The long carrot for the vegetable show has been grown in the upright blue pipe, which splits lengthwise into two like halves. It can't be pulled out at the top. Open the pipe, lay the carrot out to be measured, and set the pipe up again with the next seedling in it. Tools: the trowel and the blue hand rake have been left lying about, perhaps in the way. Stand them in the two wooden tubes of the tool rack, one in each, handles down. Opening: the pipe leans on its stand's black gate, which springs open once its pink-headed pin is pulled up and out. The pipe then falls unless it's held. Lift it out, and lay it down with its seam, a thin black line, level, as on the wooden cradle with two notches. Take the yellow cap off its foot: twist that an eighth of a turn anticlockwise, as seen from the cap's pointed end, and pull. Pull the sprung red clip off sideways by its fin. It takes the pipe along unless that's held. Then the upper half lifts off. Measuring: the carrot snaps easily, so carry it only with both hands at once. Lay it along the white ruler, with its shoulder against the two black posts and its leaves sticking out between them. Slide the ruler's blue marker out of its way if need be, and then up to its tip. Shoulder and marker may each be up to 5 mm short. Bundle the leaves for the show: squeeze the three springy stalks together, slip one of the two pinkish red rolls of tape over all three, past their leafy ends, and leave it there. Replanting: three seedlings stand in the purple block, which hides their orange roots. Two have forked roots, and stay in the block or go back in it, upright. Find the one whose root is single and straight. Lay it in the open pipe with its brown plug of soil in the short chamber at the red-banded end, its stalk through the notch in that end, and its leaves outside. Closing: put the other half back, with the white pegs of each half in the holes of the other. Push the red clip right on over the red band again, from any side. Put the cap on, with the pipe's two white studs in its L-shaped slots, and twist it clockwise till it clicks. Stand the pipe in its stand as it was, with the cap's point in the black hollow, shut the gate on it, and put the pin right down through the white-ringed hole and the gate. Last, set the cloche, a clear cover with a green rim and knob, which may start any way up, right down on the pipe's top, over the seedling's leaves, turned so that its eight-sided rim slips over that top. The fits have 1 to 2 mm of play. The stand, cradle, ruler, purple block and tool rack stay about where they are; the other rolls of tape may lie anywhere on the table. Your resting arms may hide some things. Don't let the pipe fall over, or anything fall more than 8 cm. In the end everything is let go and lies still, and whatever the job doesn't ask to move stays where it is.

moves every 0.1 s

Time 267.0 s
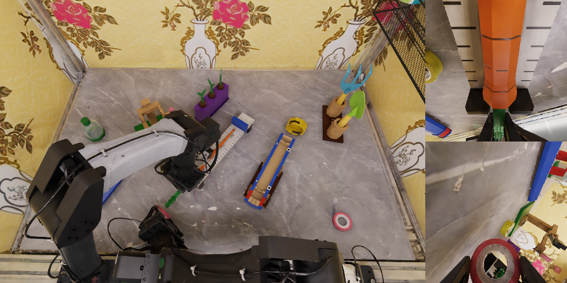C560 R459668291478559578450425543053 L473664309485597480579499438010

R500490503 L498501501
R500490502 L498501500
R500490501 L498500500
R499492501 L497499500
R500496501 L498499500
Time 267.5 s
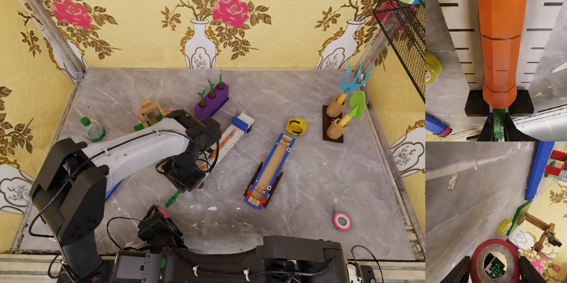C560 R459666292477559578451424543053 L473664309484597479578499438010

R500497501 L498500500
R500497501 L498500500
R500497501 L498500500
R500497500 L498500500
R500497500 L498500500
R500497501
R500497501
R500497501
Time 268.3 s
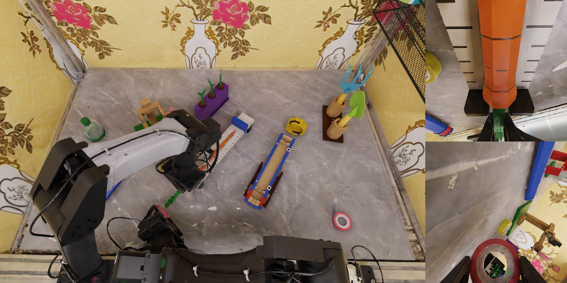C560 R459666292477559578451424543053 L472664308484596479578499437010

R500497500
R500497501
R500497501
R502496502500501500490
R503495503
R505494504
R506494506500502500490
R508495507
R508496508500503499490
R509498508500503499490
